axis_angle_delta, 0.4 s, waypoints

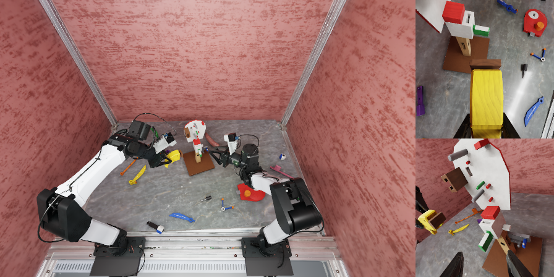R 366 -92 207, 52 84 -12, 75 -52 -41, 43. L 309 117 220, 23 -57 -79, -88 -47 8, 28. Camera -124 -60 889, 64 0 -77, 0 -100 0

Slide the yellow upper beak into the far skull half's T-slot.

right position: 0.0 0.0 0.1; rotation: 0.25 -0.97 0.00 0.1; gripper: 4.2
left position: 2.3 -3.3 4.0; rotation: -0.52 -0.57 -0.64 9.3; gripper: 0.0
